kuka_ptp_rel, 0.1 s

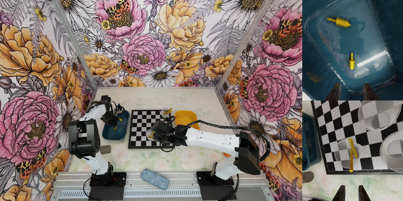R joints 63 89 66 -36 12 77, 203 25 140, 40 34 -85, -19 -88 -44, 20. L joints 5 99 69 -55 4 35, 326 321 79, 10 -6 -99, -51 -86 0, 32. Camera -126 68 879, 64 -1 -77, -1 -100 1

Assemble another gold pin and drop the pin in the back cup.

R: PTP_REL {A1 0.58, A2 0.19, A3 -0.31, A4 0.36, A5 0.51, A6 0.13}
R: GRIP(20.7)
L: GRIP(32.2)
